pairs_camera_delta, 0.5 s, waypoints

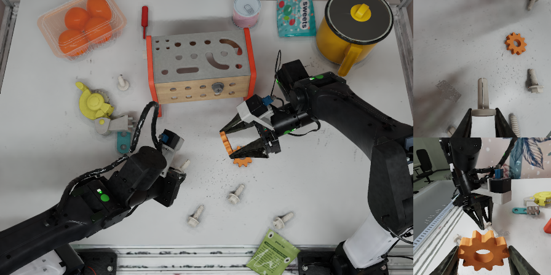R 50 11 749, -91 40 10, -31 -83 46, 55. L -68 85 819, 48 -11 87, 82 39 -41, 25. Camera 876, 1 -33 -94

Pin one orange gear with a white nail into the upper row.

R: position x=+3 y=-2 z=+0 rotation rx=-0.2 ry=+0.4 rz=+0.3 grip=-40 | L: position x=+15 y=-23 z=-50 rotation rx=+28.2 ry=+23.2 rz=+23.1 grip=-25
